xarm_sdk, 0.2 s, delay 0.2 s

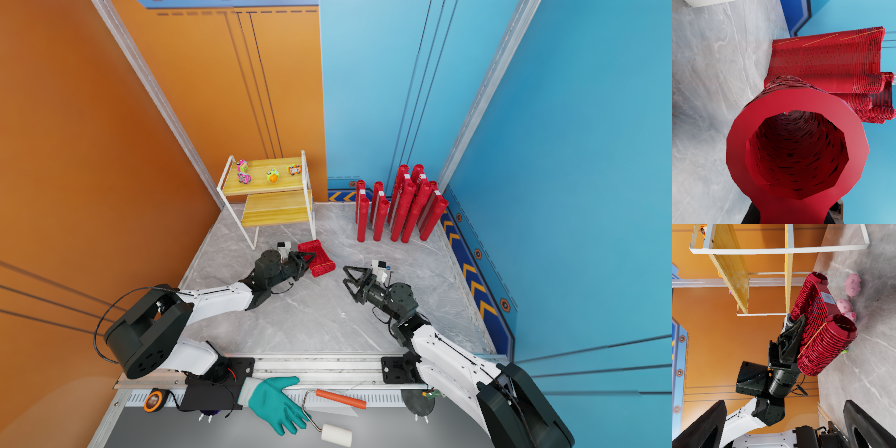R 236 -96 183, 60 80 -3, -4 -1 -100, 82. L 334 27 136, 63 -71 -31, 17 -26 95, 23. Camera -54 -62 794, 64 0 -77, 0 -100 0
right.set_servo_cartesian([236.1, -95.5, 183.2, -91.9, 1.3, -37.0])
right.set_gripper_position(751)
left.set_servo_cartesian([333.6, 26.7, 136.0, 107.9, -2.3, 40.7])
left.set_gripper_position(206)

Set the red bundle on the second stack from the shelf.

right.set_servo_cartesian([247.0, -95.7, 186.9, -90.9, 0.3, -42.0])
right.set_gripper_position(756)
left.set_servo_cartesian([340.6, 17.5, 197.0, 91.1, 0.3, 42.7])
left.set_gripper_position(0)
